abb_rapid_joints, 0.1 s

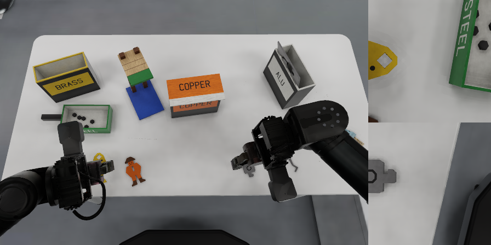R joints -35 -45 49 -99 44 -63 84, 334 -194 30, 1 0 -100, -23 97 0, 59. L joints 5 59 -20 -132 112 32 76, 317 253 55, 34 7 -94, 19 -98 0, 39. Camera 145 8 848, 37 -1 -93, 0 -100 1
T_ROB_R: MoveAbsJ [-34.9,-45.2,48.6,-99.4,44.4,-63.5,83.6], vmax, fine, tool0;
T_ROB_R: g_MoveTo 58.9;
T_ROB_L: MoveAbsJ [4.7,59.4,-20.0,-131.6,112.4,32.3,76.4], vmax, fine, tool0;
T_ROB_L: g_MoveTo 38.7;

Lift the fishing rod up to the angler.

T_ROB_R: MoveAbsJ [-33.8,-45.6,48.1,-99.7,45.7,-63.3,82.5], vmax, fine, tool0;
T_ROB_R: g_MoveTo 59.8;
T_ROB_L: MoveAbsJ [4.7,59.5,-20.1,-131.6,112.4,32.2,76.4], vmax, fine, tool0;
T_ROB_L: g_MoveTo 26.1;
